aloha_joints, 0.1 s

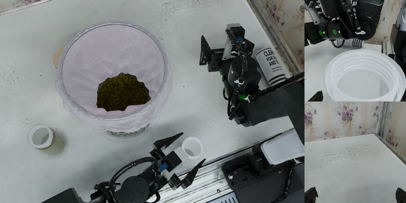R joints 3 90 11 67 16 5, 356 -329 118, 96 -23 -19, -23 -97 -2, 93. L joints -80 109 26 79 -8 -1, 96 -122 124, 30 -95 -7, -95 -31 0, 79. Camera 13 9 835, 31 -12 -94, -35 -94 0
[-1.404, 1.899, 0.454, 1.379, -0.137, -0.011, 0.85, 0.051, 1.573, 0.190, 1.171, 0.287, 0.089, 1.00]

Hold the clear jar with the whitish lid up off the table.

[-1.402, 1.901, 0.455, 1.368, -0.130, 0.001, 0.84, 0.051, 1.573, 0.190, 1.171, 0.287, 0.089, 1.00]
